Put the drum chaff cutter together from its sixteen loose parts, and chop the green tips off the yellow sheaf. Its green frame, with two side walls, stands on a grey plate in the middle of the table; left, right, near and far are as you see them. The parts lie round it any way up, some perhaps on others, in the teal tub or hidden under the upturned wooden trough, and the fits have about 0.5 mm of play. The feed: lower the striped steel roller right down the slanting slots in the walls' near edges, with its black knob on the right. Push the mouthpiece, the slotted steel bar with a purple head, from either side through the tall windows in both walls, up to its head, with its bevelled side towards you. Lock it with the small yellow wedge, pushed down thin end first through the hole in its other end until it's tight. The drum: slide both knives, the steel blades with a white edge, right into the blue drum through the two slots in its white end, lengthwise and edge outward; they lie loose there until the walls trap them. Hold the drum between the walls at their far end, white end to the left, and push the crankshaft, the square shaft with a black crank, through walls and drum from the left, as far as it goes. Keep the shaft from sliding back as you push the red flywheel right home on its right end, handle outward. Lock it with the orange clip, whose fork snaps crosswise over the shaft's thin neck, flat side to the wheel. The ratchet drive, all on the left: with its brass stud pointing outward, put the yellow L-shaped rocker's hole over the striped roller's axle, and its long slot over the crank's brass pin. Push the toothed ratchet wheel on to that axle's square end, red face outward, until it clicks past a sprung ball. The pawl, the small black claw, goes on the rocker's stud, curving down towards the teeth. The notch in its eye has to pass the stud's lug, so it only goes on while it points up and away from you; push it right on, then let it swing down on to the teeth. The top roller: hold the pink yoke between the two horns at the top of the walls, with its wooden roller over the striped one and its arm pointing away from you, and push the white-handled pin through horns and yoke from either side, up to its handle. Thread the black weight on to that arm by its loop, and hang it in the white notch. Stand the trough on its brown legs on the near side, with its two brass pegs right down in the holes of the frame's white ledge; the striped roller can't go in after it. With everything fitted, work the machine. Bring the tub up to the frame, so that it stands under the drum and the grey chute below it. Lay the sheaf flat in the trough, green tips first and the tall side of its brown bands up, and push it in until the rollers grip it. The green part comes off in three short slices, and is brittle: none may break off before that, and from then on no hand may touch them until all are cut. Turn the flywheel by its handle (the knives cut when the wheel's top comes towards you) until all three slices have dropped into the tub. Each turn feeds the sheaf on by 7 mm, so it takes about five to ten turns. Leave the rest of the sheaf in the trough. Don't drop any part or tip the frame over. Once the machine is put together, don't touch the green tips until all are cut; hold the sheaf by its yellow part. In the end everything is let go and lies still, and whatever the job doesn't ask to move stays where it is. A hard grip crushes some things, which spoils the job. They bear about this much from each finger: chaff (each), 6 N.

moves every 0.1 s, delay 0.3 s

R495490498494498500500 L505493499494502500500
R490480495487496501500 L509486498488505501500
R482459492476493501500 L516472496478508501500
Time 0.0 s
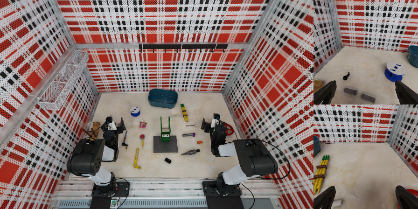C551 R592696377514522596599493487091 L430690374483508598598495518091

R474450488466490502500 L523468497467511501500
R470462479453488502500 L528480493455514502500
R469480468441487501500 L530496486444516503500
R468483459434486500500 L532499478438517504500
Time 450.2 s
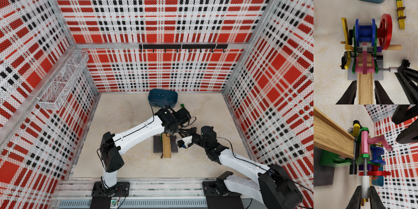C551 R532687350428535560499413549011 L514673348497588548600501503027

R492500500
R492500500
R492500499
R492500499
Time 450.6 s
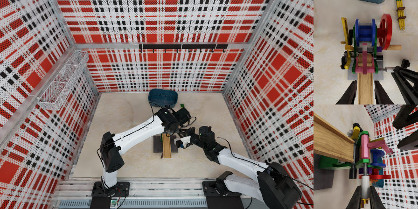C551 R530687350429535560499413549011 L514673348497588548600501503027

R491500499
R492500500
R493500500
R494500499
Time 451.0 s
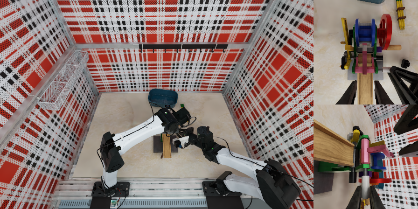C551 R528687350429535561499413549012 L514673348498588548600501503027

R494499498500499501490
R493498497501498501490
R493497496501497502490
R492496495501496502490
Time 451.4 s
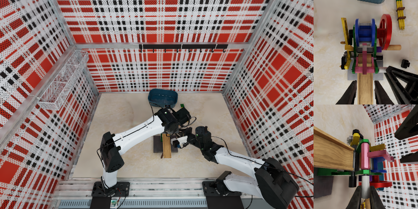C551 R526687349429535560499413549011 L514673348498588548600501503027

R492495495501496502490
R490494494501495502490
R491494494501495502490
R491494494501495502490
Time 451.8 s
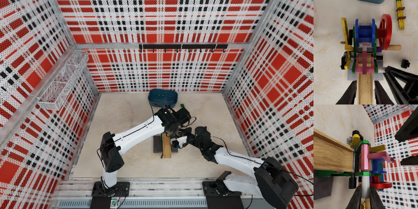C551 R526687349428535560499413549013 L514673348498588548600501503027

R491494494501495502490
R491494494501495502490
R491494494501495502490
R491494494501495502490
R491494494501495502490
R491494494501495502490
R500500500500500500490
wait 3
R499500500500500500520 L487498504
R500500500500500500520 L475495508
R500500500500500500517 L451493513501499500500
R504500503 L432487518
R511498500 L423484520503499498500
R517496496 L426485520504501498500
R529495489495504499500 L430493520503503498500
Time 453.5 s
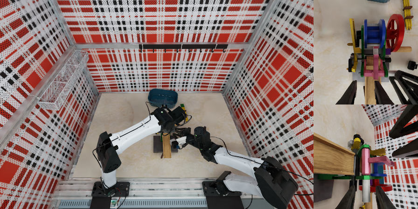C551 R525687349427535559498413549030 L503675351494588547600504505027

R540500484489506498500 L432499519502504499500
R548517485475509495509 L433502520502505499500
R551535489462511493509 L434502520503506499500
R551545492453512493512 L436503520504506498500
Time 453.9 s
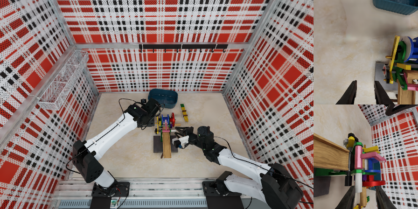C551 R532680347429533562503413549032 L473672359492587548599503512027

R549545490451513494508 L436503521504507498500
R548546484449512495508 L438506521505507498500
R547544480449512496500 L438508522505508498500
R547538478450512497500 L452509519505509499500
